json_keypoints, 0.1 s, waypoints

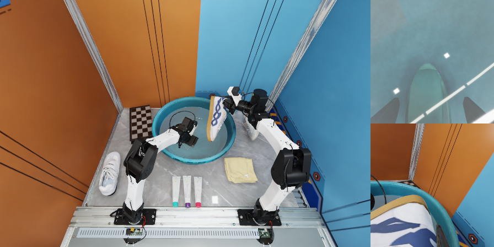R 492 -129 342, 54 84 -7, 82 -50 28, 13. L 421 32 63, 42 -29 -86, -56 -83 0, 80. Camera -124 57 882, 64 1 -77, 1 -100 0
{"right": {"points": [427.2, -229.8, 350.8, 478.5, -120.8, 337.3, 505.8, -137.6, 346.8]}, "left": {"points": [370.7, 66.1, 166.0, 393.4, -9.6, 62.9, 449.4, 72.9, 62.8]}}

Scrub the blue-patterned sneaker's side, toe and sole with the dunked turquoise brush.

{"right": {"points": [427.4, -229.6, 353.3, 484.4, -124.3, 340.7, 500.7, -134.4, 346.3]}, "left": {"points": [368.6, 66.4, 160.5, 391.8, -8.7, 57.0, 446.5, 74.8, 56.8]}}
